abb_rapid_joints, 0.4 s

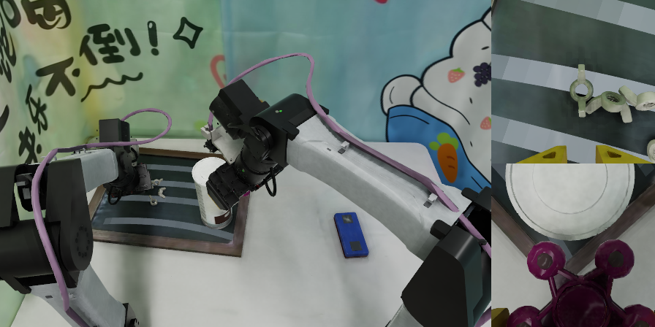R joints 46 94 91 -63 1 -1, 270 43 211, 29 28 -92, 73 -69 2, 74. L joints 11 95 54 -21 -3 -5, 369 312 55, 45 14 -88, 29 -96 0, 15. Camera -118 -2 726, 65 5 -76, 7 -100 -1
T_ROB_R: MoveAbsJ [45.6,94.3,91.5,-63.2,0.6,-1.2], vmax, fine, tool0;
T_ROB_R: g_MoveTo 74.0;
T_ROB_L: MoveAbsJ [11.1,94.6,53.6,-20.6,-2.7,-4.8], vmax, fine, tool0;
T_ROB_L: g_MoveTo 15.0;

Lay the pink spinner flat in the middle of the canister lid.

T_ROB_R: MoveAbsJ [45.7,93.9,94.5,-63.1,-0.3,-0.6], vmax, fine, tool0;
T_ROB_R: g_MoveTo 67.9;
T_ROB_L: g_MoveTo 14.3;
